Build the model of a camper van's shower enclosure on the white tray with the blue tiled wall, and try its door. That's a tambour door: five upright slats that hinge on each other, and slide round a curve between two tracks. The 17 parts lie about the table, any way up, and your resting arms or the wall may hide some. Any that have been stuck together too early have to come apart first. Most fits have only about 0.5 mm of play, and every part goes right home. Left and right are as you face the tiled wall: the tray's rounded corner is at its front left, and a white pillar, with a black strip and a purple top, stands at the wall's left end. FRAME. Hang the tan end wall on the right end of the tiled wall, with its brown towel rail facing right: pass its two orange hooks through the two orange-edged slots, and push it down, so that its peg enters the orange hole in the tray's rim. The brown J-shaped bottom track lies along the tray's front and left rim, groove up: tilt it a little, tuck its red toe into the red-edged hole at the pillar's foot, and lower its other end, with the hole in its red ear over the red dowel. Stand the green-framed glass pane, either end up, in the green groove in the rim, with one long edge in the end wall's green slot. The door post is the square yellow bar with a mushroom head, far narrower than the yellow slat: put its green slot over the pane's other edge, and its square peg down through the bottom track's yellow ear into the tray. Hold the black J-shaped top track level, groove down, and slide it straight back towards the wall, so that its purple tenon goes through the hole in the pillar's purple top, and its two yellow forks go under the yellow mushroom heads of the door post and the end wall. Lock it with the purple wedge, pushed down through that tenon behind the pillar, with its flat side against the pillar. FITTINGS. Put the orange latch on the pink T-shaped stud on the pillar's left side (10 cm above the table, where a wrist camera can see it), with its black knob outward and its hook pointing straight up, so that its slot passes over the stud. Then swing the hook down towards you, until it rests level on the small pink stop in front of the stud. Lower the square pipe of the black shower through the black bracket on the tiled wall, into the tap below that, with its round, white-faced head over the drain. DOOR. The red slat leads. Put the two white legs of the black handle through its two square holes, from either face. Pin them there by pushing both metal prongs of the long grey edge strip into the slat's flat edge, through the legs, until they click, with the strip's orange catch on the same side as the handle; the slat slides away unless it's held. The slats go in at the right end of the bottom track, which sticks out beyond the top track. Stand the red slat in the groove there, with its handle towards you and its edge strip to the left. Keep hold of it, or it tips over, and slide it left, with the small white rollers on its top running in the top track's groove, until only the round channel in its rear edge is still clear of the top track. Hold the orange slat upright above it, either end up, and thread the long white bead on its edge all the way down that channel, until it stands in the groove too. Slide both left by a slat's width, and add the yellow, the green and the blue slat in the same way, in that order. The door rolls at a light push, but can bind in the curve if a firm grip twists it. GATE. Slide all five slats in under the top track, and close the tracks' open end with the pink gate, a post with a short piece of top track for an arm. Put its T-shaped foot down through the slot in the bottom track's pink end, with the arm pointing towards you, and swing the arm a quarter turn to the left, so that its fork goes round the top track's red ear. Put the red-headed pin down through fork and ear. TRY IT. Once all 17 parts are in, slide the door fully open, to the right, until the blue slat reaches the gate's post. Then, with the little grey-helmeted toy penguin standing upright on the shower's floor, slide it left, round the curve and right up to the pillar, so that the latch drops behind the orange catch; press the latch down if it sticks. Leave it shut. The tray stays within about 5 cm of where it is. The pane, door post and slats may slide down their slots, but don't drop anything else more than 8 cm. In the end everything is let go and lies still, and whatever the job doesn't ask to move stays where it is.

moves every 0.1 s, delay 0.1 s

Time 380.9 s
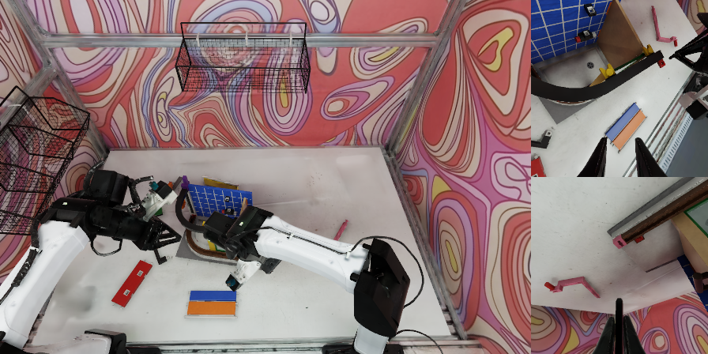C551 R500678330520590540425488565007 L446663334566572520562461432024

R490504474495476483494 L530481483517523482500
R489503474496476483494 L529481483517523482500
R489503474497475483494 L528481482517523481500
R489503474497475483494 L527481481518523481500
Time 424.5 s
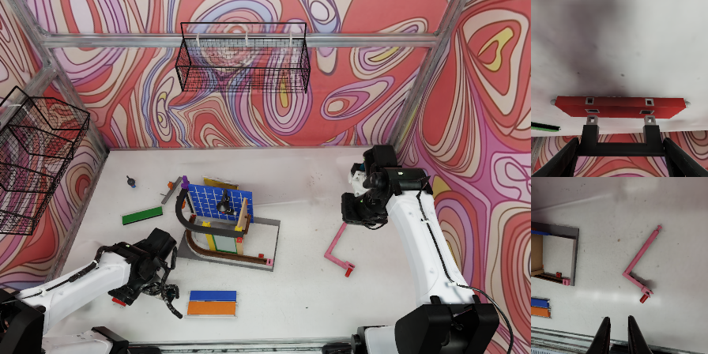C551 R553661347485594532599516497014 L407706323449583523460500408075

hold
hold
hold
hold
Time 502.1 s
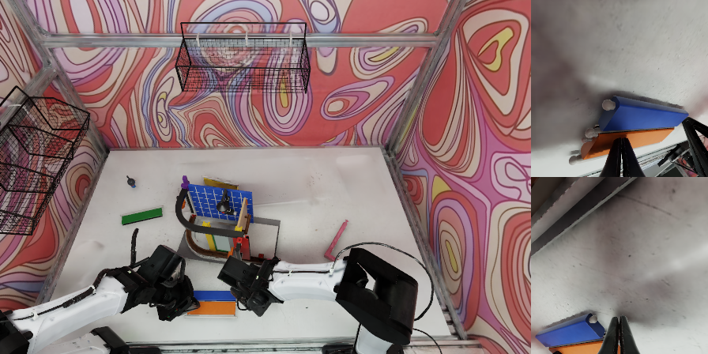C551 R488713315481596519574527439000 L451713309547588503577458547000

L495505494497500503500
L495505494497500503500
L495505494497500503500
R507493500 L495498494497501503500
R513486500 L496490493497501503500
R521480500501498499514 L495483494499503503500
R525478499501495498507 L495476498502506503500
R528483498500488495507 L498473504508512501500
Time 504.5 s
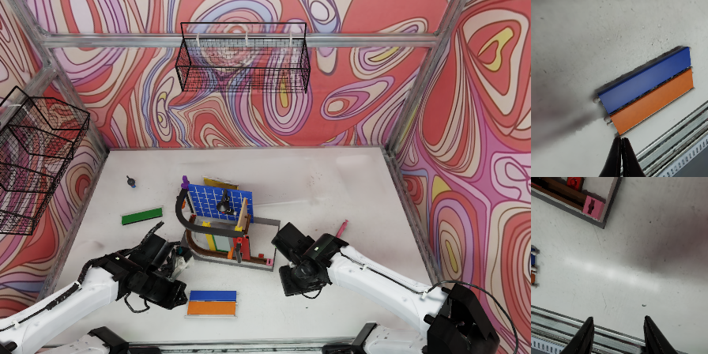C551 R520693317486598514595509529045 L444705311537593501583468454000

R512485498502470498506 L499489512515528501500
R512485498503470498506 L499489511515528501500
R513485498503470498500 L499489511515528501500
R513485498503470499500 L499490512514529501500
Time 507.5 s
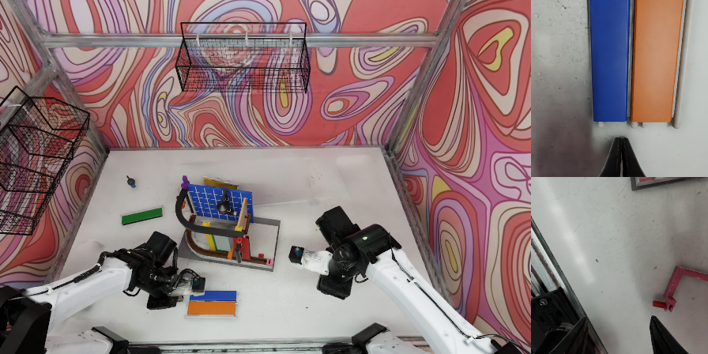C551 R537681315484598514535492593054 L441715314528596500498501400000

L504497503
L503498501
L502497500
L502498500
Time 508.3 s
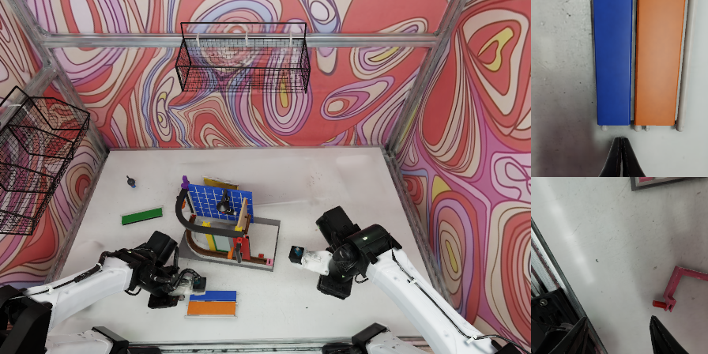C551 R537681315484598514536492593054 L441714315529596501497502400000

hold
hold
hold
hold
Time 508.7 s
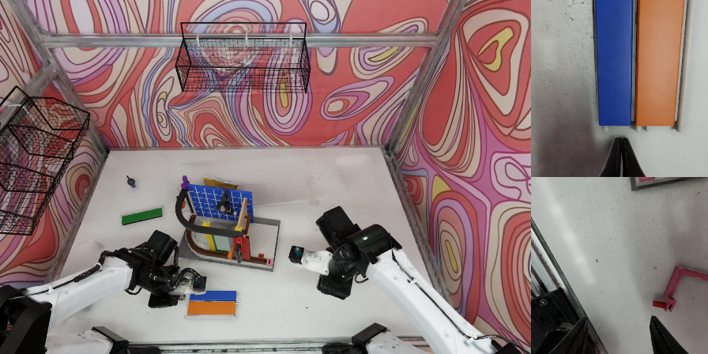C551 R537681315484598514536492593054 L442714315530596501497502400000

hold
hold
hold
L505501501
L510502501
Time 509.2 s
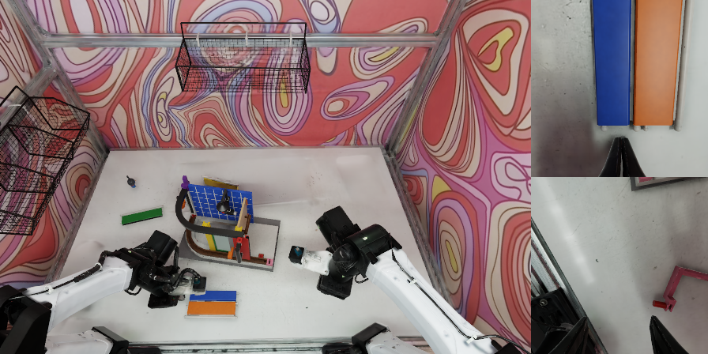C551 R537681315484598514536492593054 L442714315529596501497502400000

L516502502
L519502503501498499500
L521501505501497497500
L522501506501497495500
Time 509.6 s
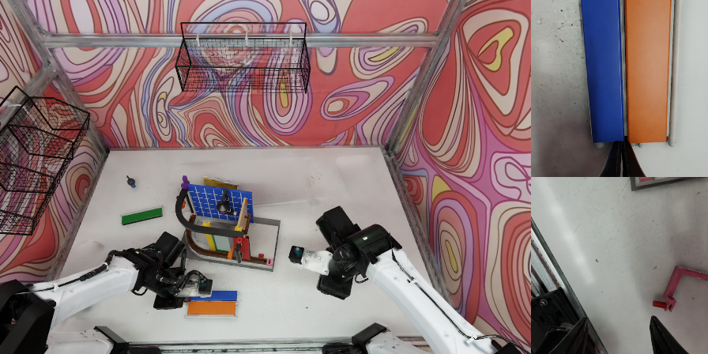C551 R537681315484598514536492593054 L447714313530595499494501400000

L523500506501496494500
L525500505501497493500
L524499505501497493500
L522500506501497494500
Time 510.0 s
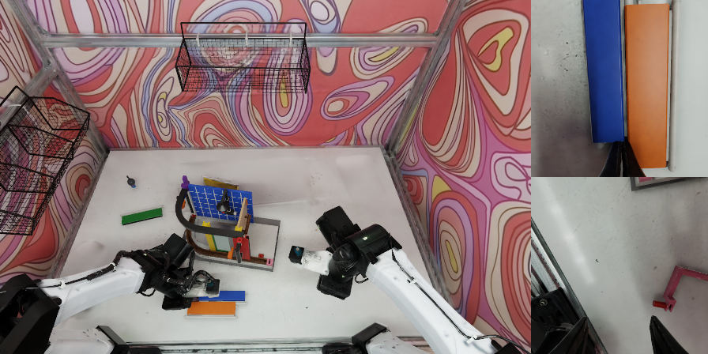C551 R537681315484598514536492593054 L453715313534594500494502400000

L520499506501497494500
L515500506501497495500
L512500505501497496500
L512500505501498496500
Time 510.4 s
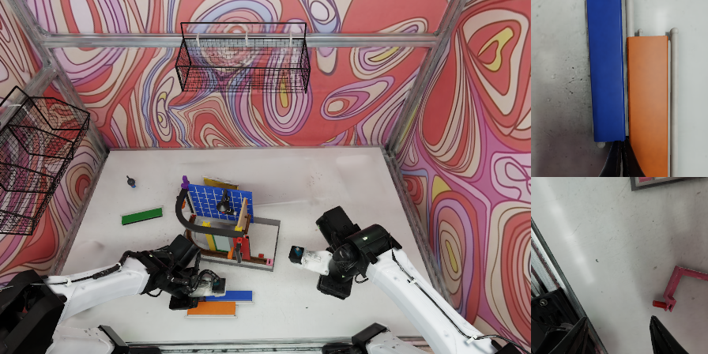C551 R537681315484598514536492593054 L457714314538592500495502400000

L513500504501498496500
L514501504501498496500
L513500505501498496500
L510500505501498497500
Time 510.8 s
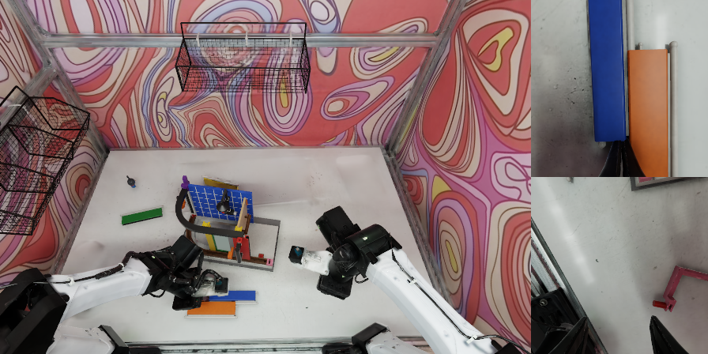C551 R537681315484598514536492593054 L459715314540592500496502400000

L507500505
L506500505
L505500505
L505500504
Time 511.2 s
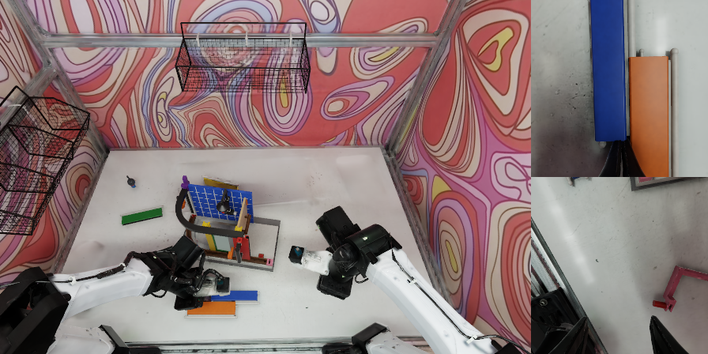C551 R537681315484598514536492593054 L460714314541591501496502400000

L505500504
L504500504
L503500503
L501500502
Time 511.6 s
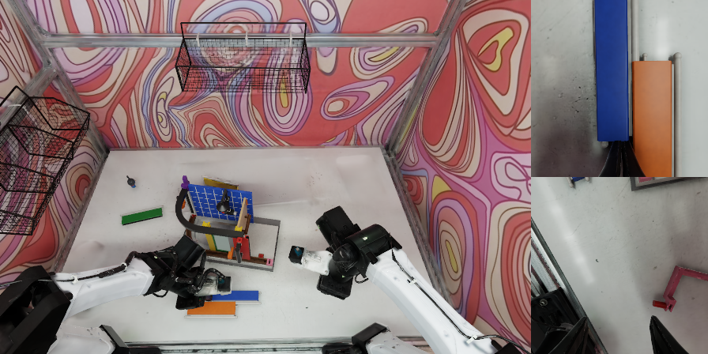C551 R537681315484598514536492593054 L461714315542591502497503400000

hold
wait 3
L506501499499500499500
L514501499499501497500
L520500499500501495500
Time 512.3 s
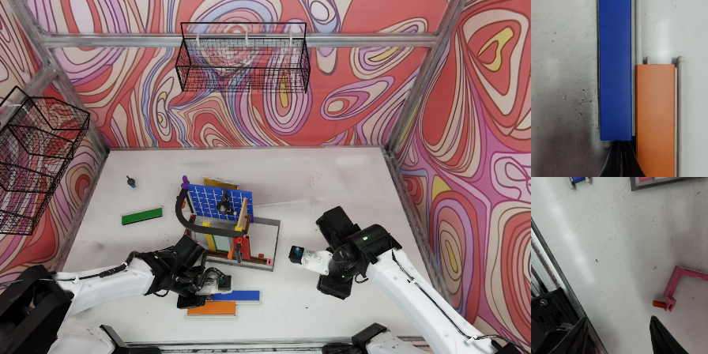C551 R538681315484598514536492593054 L463714315543590502497503400000

L523500499500500494500
L523500499500499494500
L523500501500499494500
L523500501499499494500
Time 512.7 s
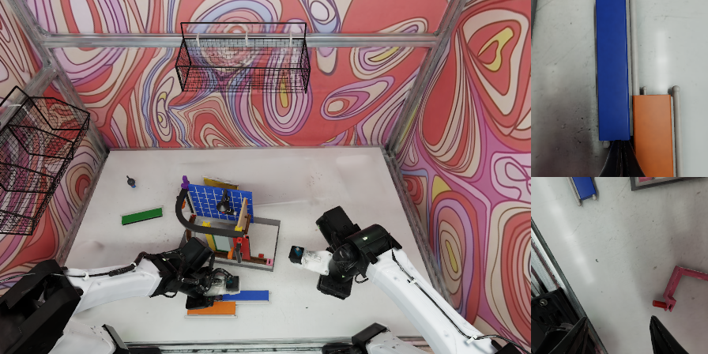C551 R538681315484598514536492593054 L470714315549587501496504400000

L522500501500499494500
L516500501500499495500
L513500500500499496500
L512500501500499497500
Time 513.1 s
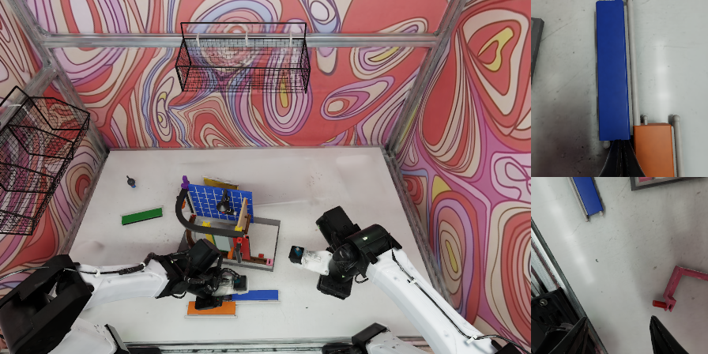C551 R538681315484598514536492593054 L475714315553585502497504400000

L509500501
L509500501500499498500
L509500501500499498500
L508500501
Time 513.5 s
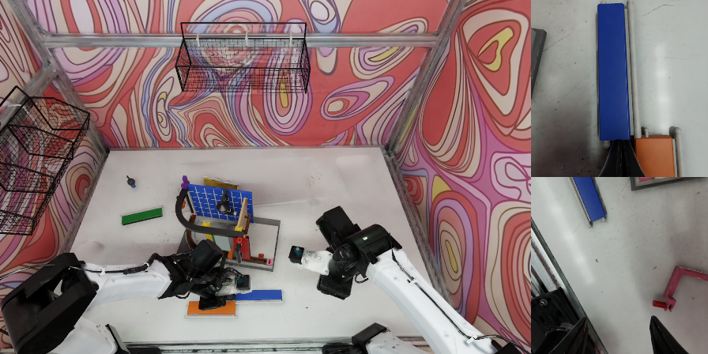C551 R538681315484598514536492593054 L478714315554584502497504400000

L509500501
L509500501500500498500
L508500501
L506500501
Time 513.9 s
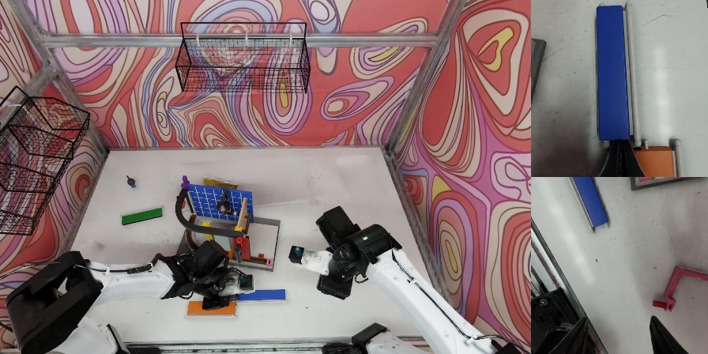C551 R538681315484598514536492593054 L480714315556583501497503400000

L503500501
L502500501
L502500501
L502500501
L501500501
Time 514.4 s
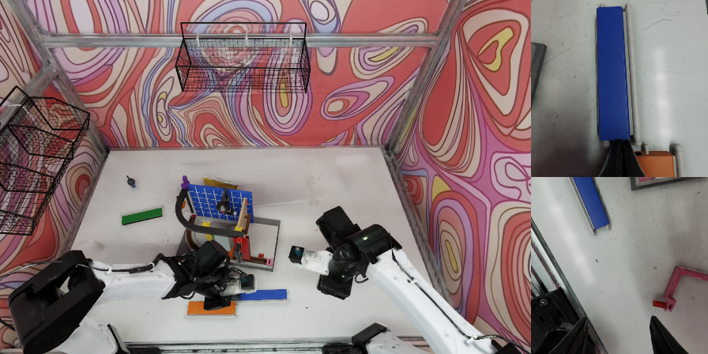C551 R538681315484598514536492593054 L481714315556583501497503400000

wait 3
L494495502
L488490503
L478483501
L468476500501500500500
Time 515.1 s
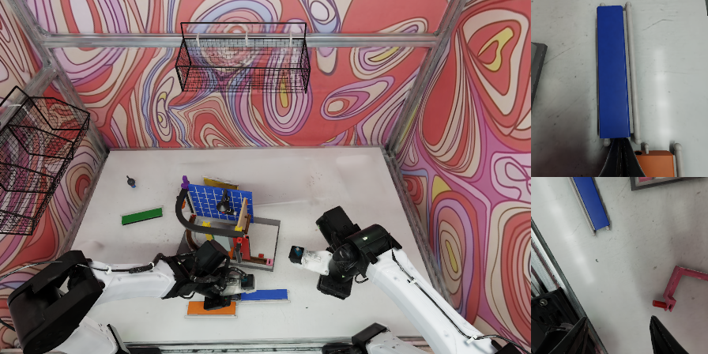C551 R538681315484598514536492593054 L478711316557582503499504400000

L466475497500500501514
L465481490498502502509
L473491482496503505526
L481496477495503506518
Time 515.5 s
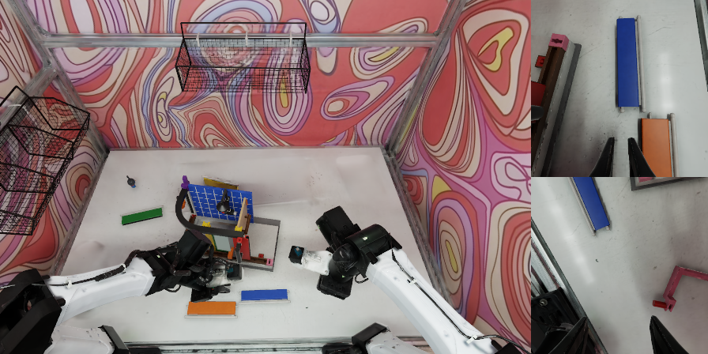C551 R538681315484598514536492593054 L471703317558581505500506400023

L488498475495502506532
L491497477496501505521
L492498483498500504511
L492502487498499505515
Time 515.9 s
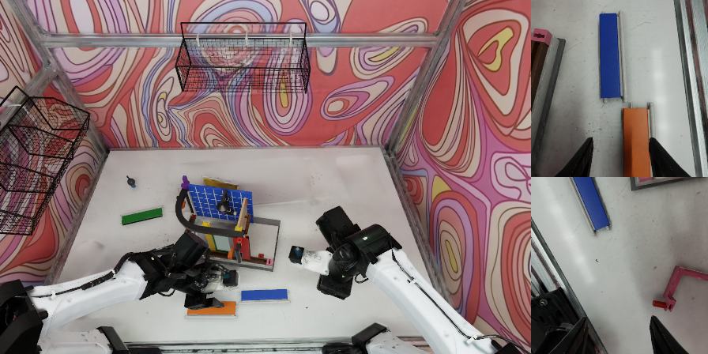C551 R538681315484598514536492593054 L471702312556583501497503400053

L492505489499498506515
L492508489499498506508
L492508489499498506500
L492509490499498506500
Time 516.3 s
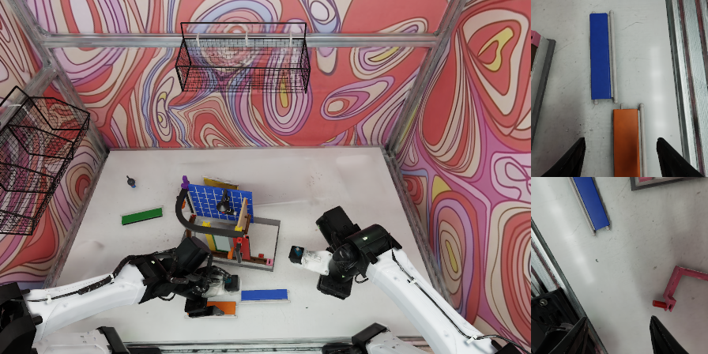C551 R538681315484598514536492593054 L472702309555584501497503400064

L491509489499498506500
L490508492500498506500
L489508494500498505500
L489507496500498504500
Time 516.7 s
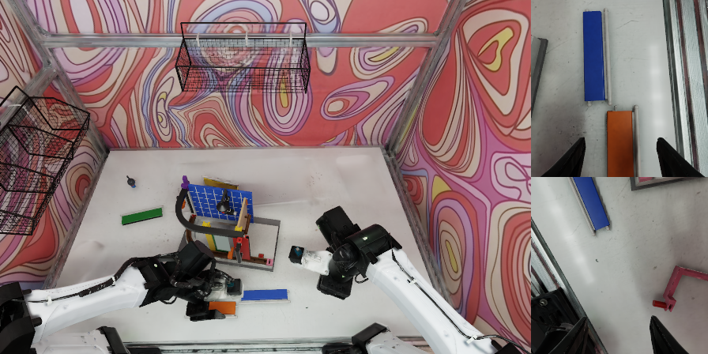C551 R538681315484598514536492593054 L472703308553585501497503400064

L489507496499498504500
L489506496500498504500
L490505496500498503500
L491505496500499503500
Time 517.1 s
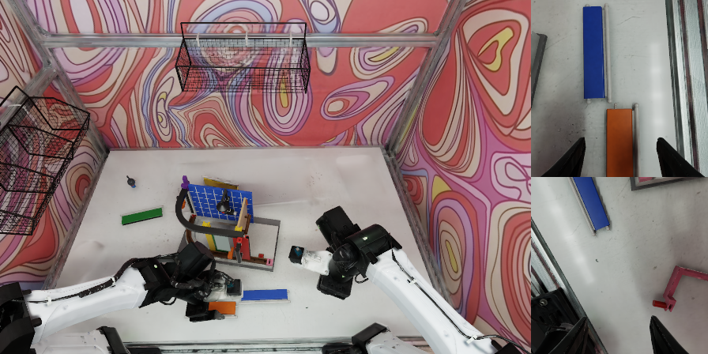C551 R538681315484598514536492593054 L471704307551586501498503400064

L494503498
L497502499
hold
hold
